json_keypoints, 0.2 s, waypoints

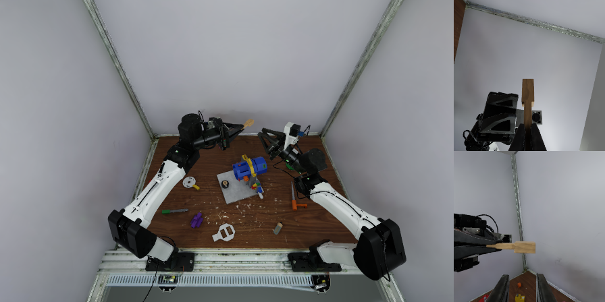R 350 -77 433, 60 73 34, 79 -59 -12, 28. L 355 11 457, 41 -91 -2, 20 7 98, 7. Camera -130 49 910, 64 2 -77, 0 -100 -2
{"right": {"points": [278.2, -164.1, 391.6, 330.6, -62.6, 435.4, 368.9, -91.3, 429.6]}, "left": {"points": [305.2, 119.8, 458.7, 357.6, 11.6, 469.8, 352.2, 9.7, 443.2]}}

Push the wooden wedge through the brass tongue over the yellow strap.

{"right": {"points": [278.2, -164.1, 391.3, 331.0, -62.9, 435.2, 368.4, -90.9, 429.4]}, "left": {"points": [305.6, 120.0, 457.0, 357.3, 11.4, 464.1, 353.2, 10.1, 444.6]}}
